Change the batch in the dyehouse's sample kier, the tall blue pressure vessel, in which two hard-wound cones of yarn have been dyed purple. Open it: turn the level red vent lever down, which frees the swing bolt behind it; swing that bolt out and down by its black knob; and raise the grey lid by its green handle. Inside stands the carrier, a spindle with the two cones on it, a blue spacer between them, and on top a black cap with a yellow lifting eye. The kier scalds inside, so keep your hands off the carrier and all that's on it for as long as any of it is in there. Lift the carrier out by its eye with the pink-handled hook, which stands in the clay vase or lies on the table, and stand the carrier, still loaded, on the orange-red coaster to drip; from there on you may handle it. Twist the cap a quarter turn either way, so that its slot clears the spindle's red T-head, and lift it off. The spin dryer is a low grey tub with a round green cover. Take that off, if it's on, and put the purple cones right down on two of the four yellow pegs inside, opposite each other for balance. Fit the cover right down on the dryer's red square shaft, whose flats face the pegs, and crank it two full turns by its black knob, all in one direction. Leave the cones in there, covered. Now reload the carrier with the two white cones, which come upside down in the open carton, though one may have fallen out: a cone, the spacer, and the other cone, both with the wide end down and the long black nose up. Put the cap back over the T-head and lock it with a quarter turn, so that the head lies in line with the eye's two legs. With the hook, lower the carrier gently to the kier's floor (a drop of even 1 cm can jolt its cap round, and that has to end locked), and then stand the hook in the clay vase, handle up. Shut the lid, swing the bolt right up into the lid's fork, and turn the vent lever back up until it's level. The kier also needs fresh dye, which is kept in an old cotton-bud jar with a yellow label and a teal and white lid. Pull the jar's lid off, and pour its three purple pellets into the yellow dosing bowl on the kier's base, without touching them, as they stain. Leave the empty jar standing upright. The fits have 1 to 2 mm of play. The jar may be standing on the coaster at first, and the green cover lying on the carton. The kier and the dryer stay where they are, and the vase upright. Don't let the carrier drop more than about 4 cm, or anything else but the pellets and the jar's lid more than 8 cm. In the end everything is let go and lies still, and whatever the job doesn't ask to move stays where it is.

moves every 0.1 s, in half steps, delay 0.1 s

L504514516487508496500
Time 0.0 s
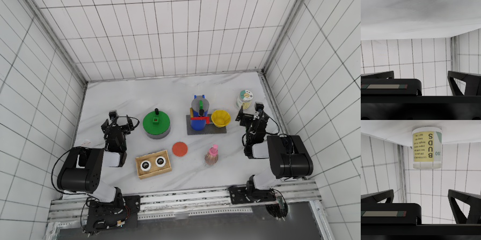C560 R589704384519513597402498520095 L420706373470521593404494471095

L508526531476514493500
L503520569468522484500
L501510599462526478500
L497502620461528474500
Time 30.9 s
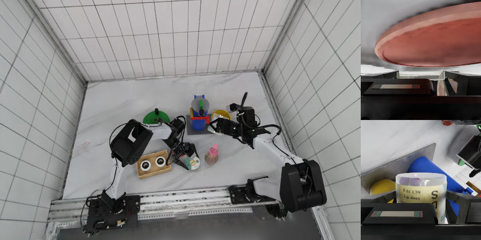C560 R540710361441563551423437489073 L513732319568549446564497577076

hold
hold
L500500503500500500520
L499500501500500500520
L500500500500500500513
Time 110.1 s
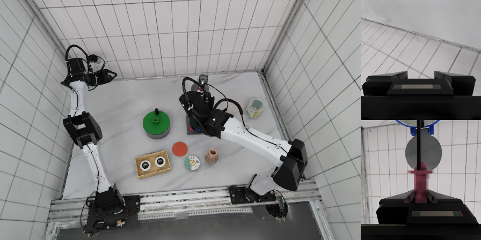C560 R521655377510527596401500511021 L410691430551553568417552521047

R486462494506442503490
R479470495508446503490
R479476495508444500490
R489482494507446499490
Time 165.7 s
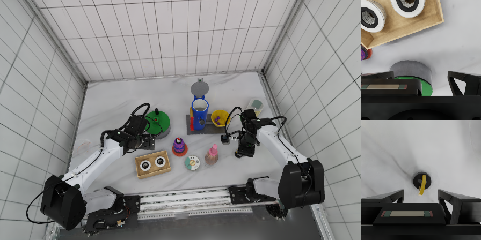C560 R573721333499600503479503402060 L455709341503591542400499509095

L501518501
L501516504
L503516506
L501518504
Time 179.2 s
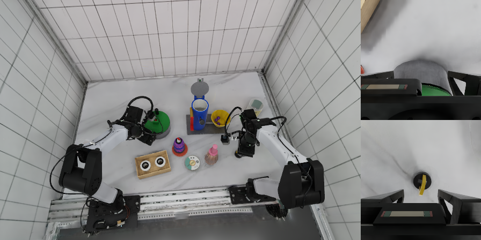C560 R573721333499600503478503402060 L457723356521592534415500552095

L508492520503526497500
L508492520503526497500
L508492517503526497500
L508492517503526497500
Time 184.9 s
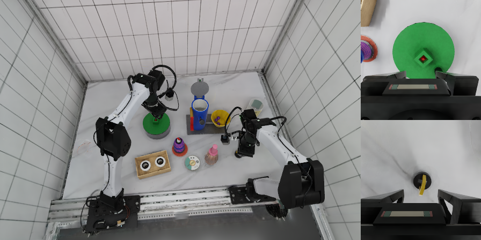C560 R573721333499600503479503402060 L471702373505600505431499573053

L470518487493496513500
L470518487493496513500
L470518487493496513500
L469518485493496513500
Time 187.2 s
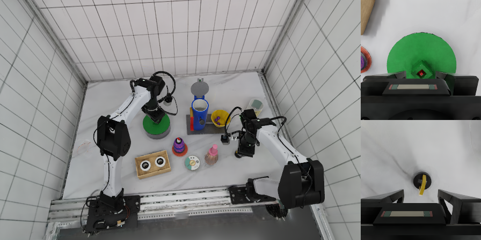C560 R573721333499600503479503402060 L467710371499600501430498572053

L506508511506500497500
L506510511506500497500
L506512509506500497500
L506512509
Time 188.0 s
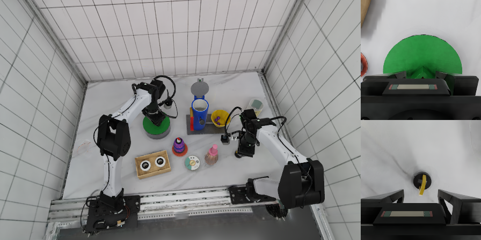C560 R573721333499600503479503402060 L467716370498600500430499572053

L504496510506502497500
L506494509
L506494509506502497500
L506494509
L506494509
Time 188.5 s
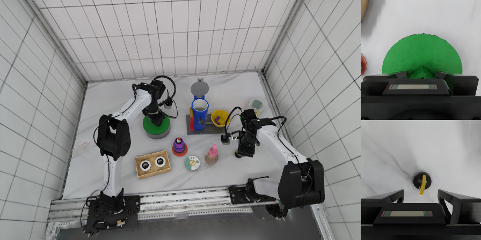C560 R573721333499600503479503402060 L467717370499600501430498572053

L504494507
L503494506
L503494503
L501494501
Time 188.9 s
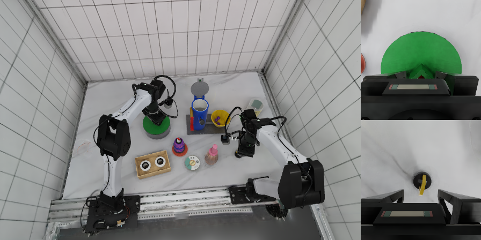C560 R573721333499600503479503402060 L468717371499600502430498571053

L501494501
L500494500
L501496499
hold
hold
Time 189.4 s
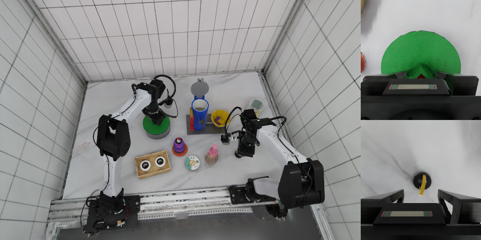C560 R573721333499600503479503402060 L468716371499600503430498572053

hold
hold
hold
L501502499500500500471
L501502499500500500471
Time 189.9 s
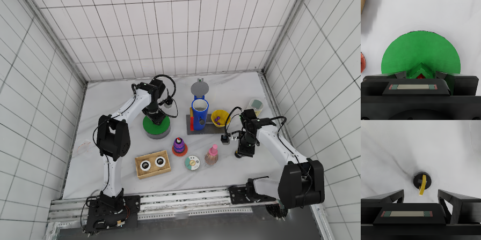C560 R573721333499600503479503402060 L468716371499600503430497572046

L500500500500500500485
L500500500500500500486
L501500499500500500485
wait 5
L499488496497498500490
L497476491494498503490
L494460489493500501490
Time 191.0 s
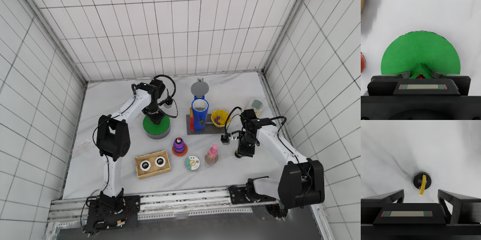C560 R573721333499600503479503402060 L468716371500600503430497572039

L493446484491500503490
L494444489493502501490
L499444493496504501490
L492454472500526500490
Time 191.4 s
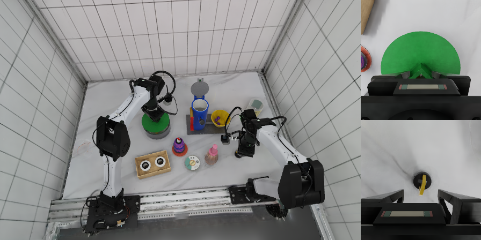C560 R573721333499600503479503402060 L467708371499600503431498572039

L484464446503548500490
L476472409503564500490
L476468401506572497490
L489472397506576497490
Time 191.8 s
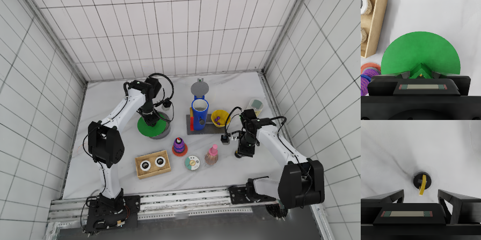C560 R573721333499600503479503402060 L463703360499600501446498584039

L500482397504578499490
L516496396501578499490
L525502397501576499490
L542504403501576499490
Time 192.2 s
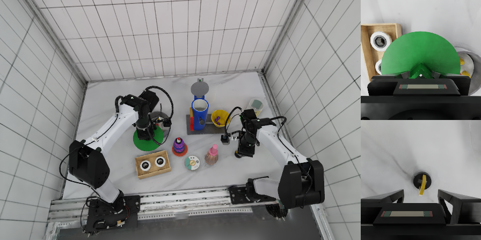C560 R573721333499600503479503402060 L462700340500600502481498598039

L556506409503574497490
L575512419501574499490
L584518426501572499490
L600520442501570499490
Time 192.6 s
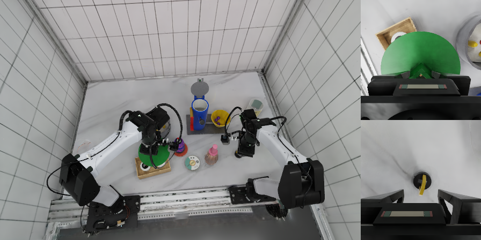C560 R573721333499600503479503402060 L471700323502600503521497598039

L610520452503568497490
L614528462501568499490
L616534468500566500490
L595530480501550499490
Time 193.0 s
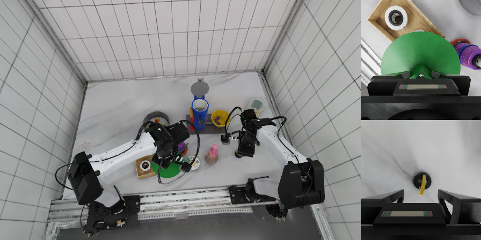C560 R573721333499600503479503402060 L486704313502600502556497583039

L574526490501534496490
L538522496500518497490
L517522500499508501490
L508520500497504503490
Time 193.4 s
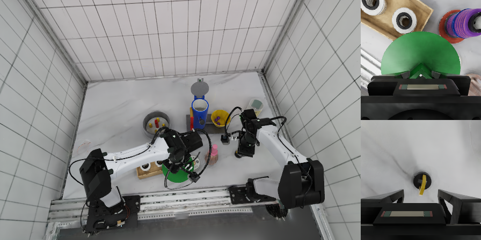C560 R573721333499600503479503402060 L495707310504600503570495571039

L506520500496504504490
L503518500497502506490
L504518499496502504490
L504518499496502504490
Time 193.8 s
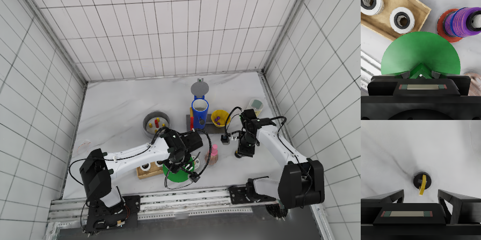C560 R573721333499600503479503402060 L495707310505600503571495570039

L503518500497502506490
L503514500
L503508500
hold
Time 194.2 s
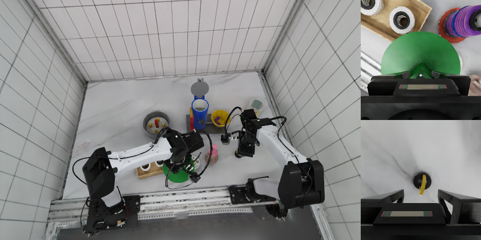C560 R573721333499600503479503402060 L496710310502600501571497570039

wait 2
L479500504500496500490
L456502509499490501490
L416502517499484501490
L385494528500478497490
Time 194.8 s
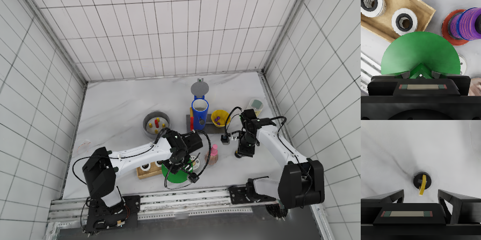C560 R573721333499600503479503402060 L492712310500600500570500571039

L371490534503474494490
L369494535504474493490
L406512527503480494490
L440526519501488496490
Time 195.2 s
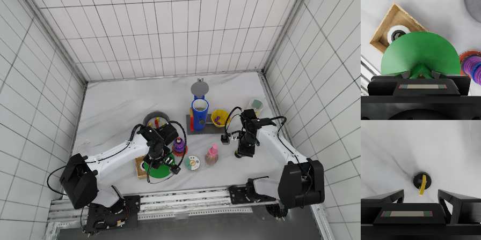C560 R573721333499600503479503402060 L471712316501600501557499582039

L477522511
L496512507
L500502506
hold
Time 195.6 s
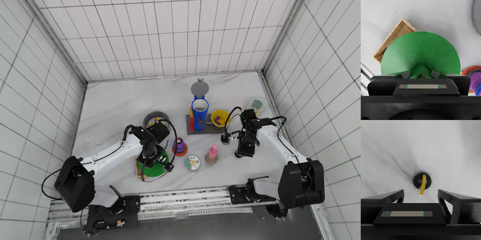C560 R573721333499600503479503402060 L467715318501600501555498583039

hold
L496500499
L497500497
hold
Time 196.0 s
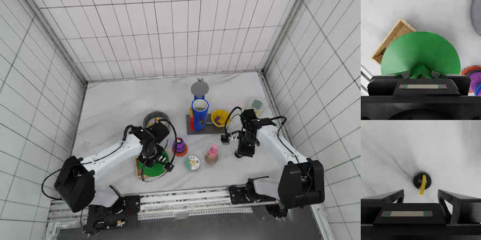C560 R573721333499600503479503402060 L466715318502600501555498583039

hold
hold
hold
hold
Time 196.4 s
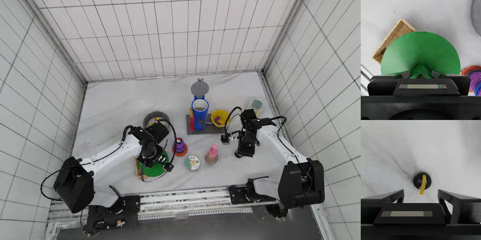C560 R573721333499600503479503402060 L466715318503600501555497584039

L500504503
L501508504
L500514503
L500518500
L500520500
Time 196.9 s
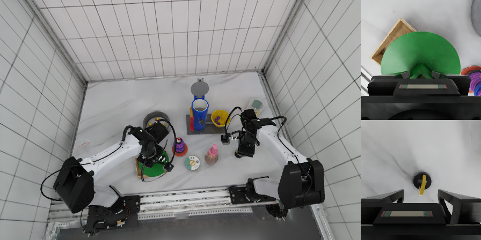C560 R573721333499600503479503402060 L466715318503600502555497584039

L500520500
L501514501
L501510501
L503506503
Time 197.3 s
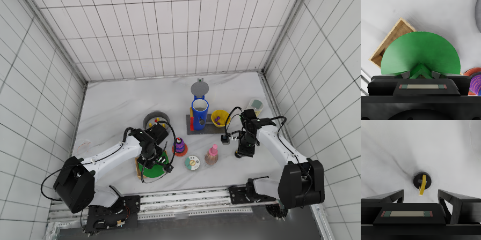C560 R573721333499600503479503402060 L466718317503600502555497584039

L501506501
L500506500
L500504500
hold
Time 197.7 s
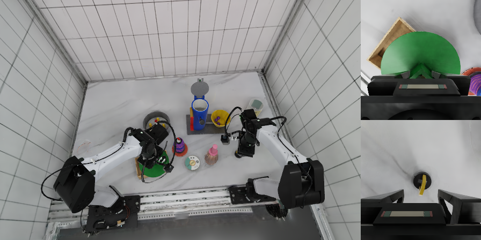C560 R573721333499600503479503402060 L466718318503600502555496584039

hold
hold
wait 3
L500500500500500500518
L500500500500500500518
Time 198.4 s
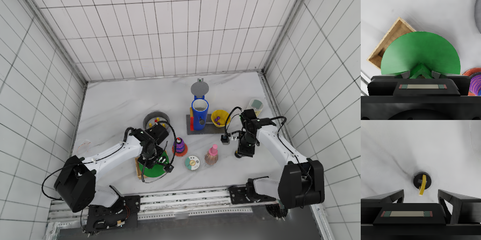C560 R573721333499600503479503402060 L466718318503600502555497584039

L500500500500500500515
hold
hold
hold
R499486487494498506490 L496484496499500501500
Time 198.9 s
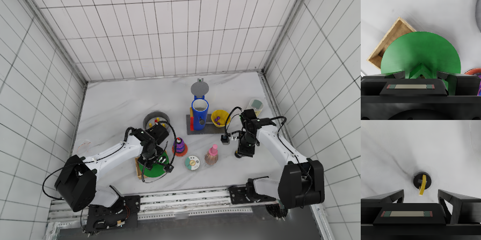C560 R573721333499600503479503402060 L466719318503600501555497584056

R498470475489498508490 L492468489497500503500
R491428470488498514494 L490442490
R483390474490500518500 L493420496499498499500
R466368483493500521500 L474420531502480490500
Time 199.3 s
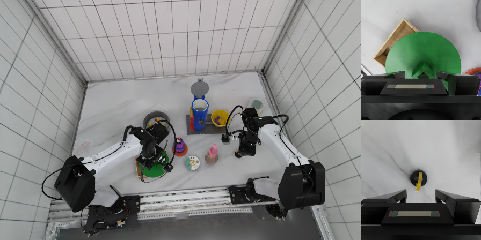C560 R572716332496600501479500402051 L466715317502600500555499584056

R451366484491502523500 L451432559504462485500
R428380486491502523500 L427456588504444482500
R411390492493504521500 L422470601506440480500
R390412501494506523500 L422476606506438480500
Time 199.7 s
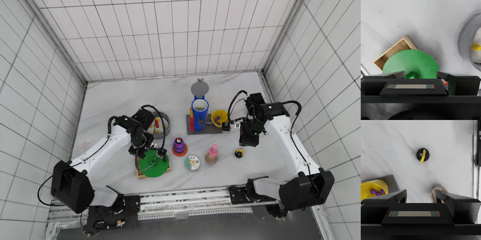C560 R564693335486599506481503402050 L457706328508600504532493594056

R375426510497508523500 L424478611506436480500
R357448519500510525500 L422478609507434479500
R345462530504510530500 L421474611509432480500
R340478533505512531500 L419474609509430480500
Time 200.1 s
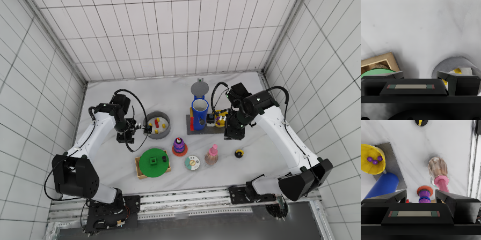C560 R543682337476597506484503401050 L442703344513599509496491600056

R335484537507512533500 L421474608506430480500
R333490537508510534500 L421476602503428480500
R328492539509510535500 L418476596502428479500
R330508537509508535500 L418476594499426479500
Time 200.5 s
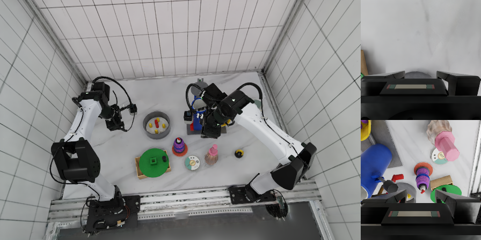C560 R520683339467594507484502401050 L427701362516597518459490591056

R333524534508506537500 L418478591499426479500
R369552532508506534500 L418478591499426479500
R403576527508506528500 L420480589500426480500
R450574515503506517500 L427480582502434482500
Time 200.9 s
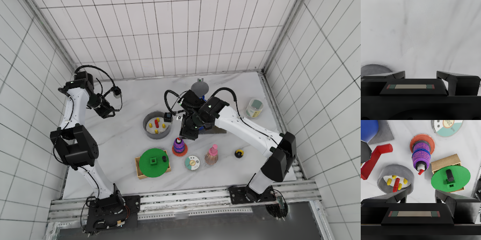C560 R499691341457590509484502401050 L412698378516596524429495570056

R470554509500504511500 L435482574503442486500
R476518512503502511500 L458486555503458489500
R477502511503502511500 L475488541504472493500
R477496511503502511500 L493490521503484494500
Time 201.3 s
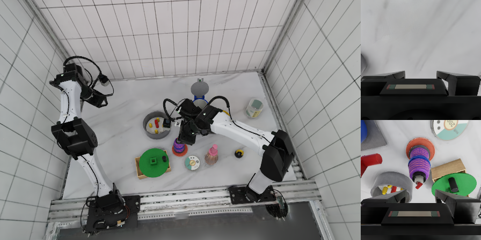C560 R498701340457590508482501402050 L401696390514594530413497549056

R480496508501502510500 L498492513504490496500
R482498507501500510500 L500492508503494497500
R483498505500500508500 L500494508
R486498505501500507500 L498494507
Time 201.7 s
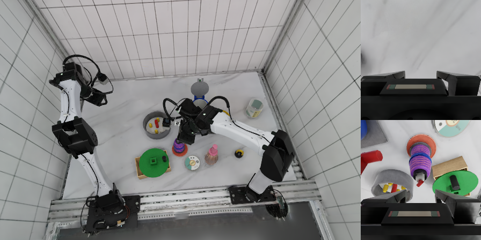C560 R497700341455589509482501402050 L401696391514594531411498545056

R490498504 L498492510
R494500503 L498494510
L498496507
hold
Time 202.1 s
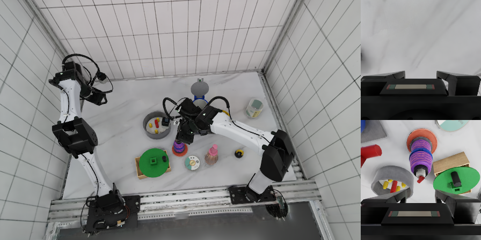C560 R495700342453587510482501402050 L400695392514594532410498544056

hold
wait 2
R496506504501500501500
R491512508504500504500
R491526508
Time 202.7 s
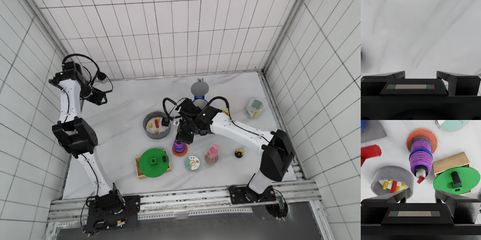C560 R495700342452587510482501402050 L401695392514594532410499544056

R493534507
R493532507
R491526508
R491512508
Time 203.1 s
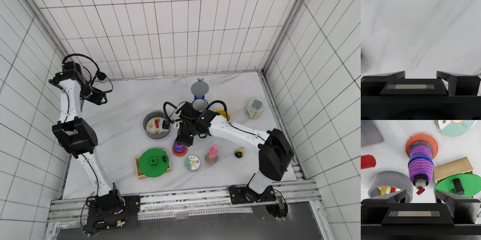C560 R495706342453588510482501402050 L401695392514594532410498544056

R494508506
R497508503501500501500
R500510500
R501512499499500499500
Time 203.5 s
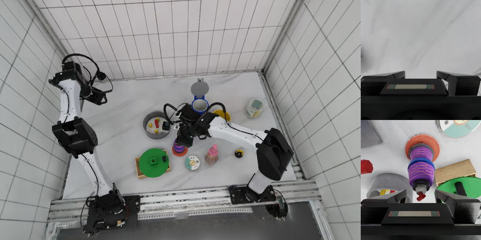C560 R495709342452587510482501402050 L400695392514594533410498544056

R504514499
R503510497
R501506499
hold
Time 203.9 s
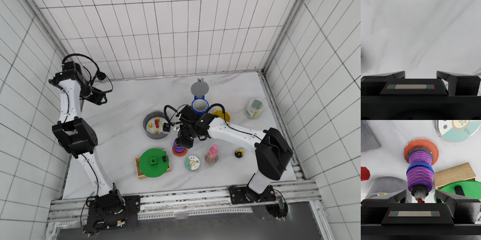C560 R495712341453588509482501402050 L400695392514594533410498544056

R497496503
R499496501
R499496501
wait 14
R499498501500500500472
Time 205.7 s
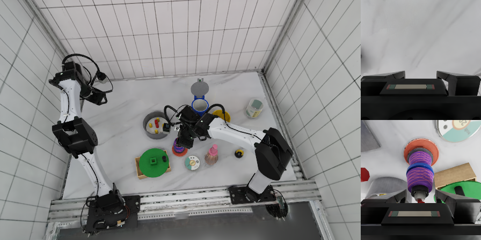C560 R495712341453588509482501402050 L400695392514594532410498544056

R499498501500500500472
R499498501500500500485
R503500500500500497494
R503500500500500497494
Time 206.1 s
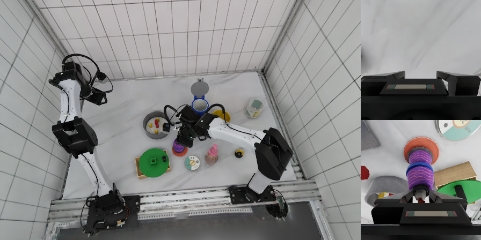C560 R495711342452587509482501402029 L400695392514594532410498544056

R503500500500500497494
R503500500500500497504
hold
hold
hold
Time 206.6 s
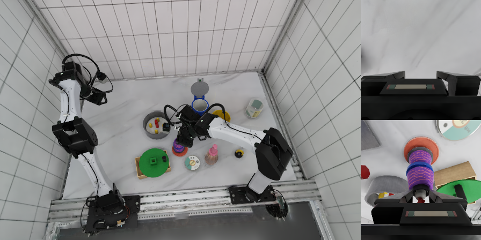C560 R495711342452587509482501402029 L400695392514594532410498544056

R501504501
hold
hold
hold
hold
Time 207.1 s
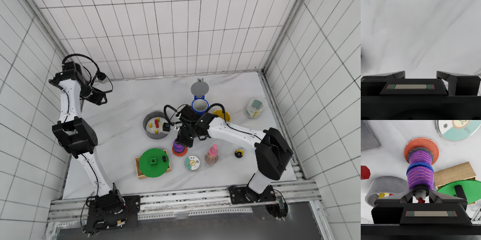C560 R495711342453588509482501402029 L400695392514594532410498544056

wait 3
R504484496499500499500
R510468493497500497500
R513448490
R516434487496500496500
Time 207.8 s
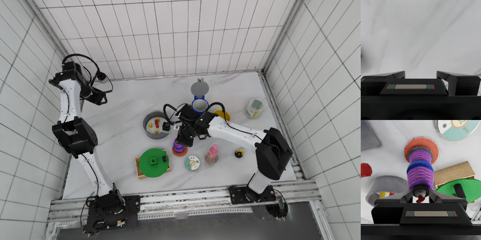C560 R495709342454588509482500402029 L400695392514594532410498544056

R516422487
R517414486
R511414492500500500500
R507416493503500503500
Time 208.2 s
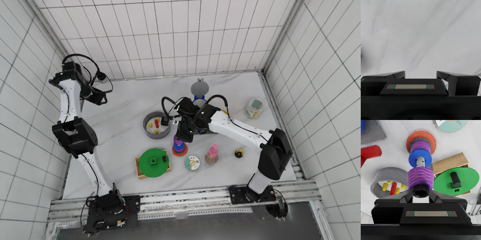C560 R495698342455589508482500402029 L400695392514594532410498544056

R504438496
R504464496
R507486493
R506492494
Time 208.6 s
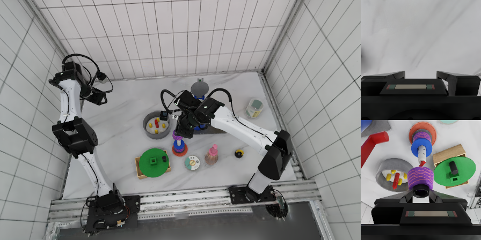C560 R495690342453588509482501402029 L400695392514594532410498544056

R501494496
R500492497
R500492497
R500492497
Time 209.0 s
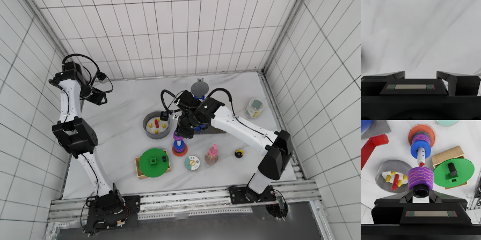C560 R495690342454588509482500402029 L400695392514594532410498544056

R499492499
R499492499
R500492500
R500494500
R501494499
R501494499
R501494499
R500494500
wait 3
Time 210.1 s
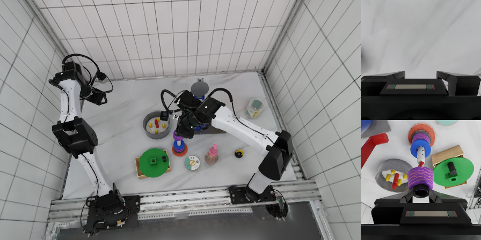C560 R495689342454588509482501402029 L400695392514594532410498544056

R498506513499498499500
R494510525497494497500
R475516555494490497500
R456530579492486494500
R446554597490484493500
